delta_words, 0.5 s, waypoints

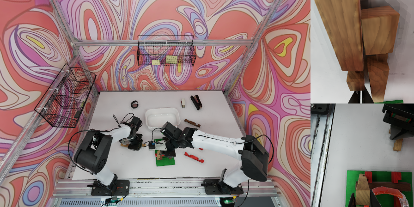R 27 767 279, -51 86 -6, -11 0 99, 15. L -101 865 347, 25 97 -5, 24 -1 97, 1. Camera 885, 0 77 64, 100 0 0

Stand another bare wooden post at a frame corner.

R right 4 near 1 tipright 1 close 15 L left 20 down 3 near 3 cw 1 open 1
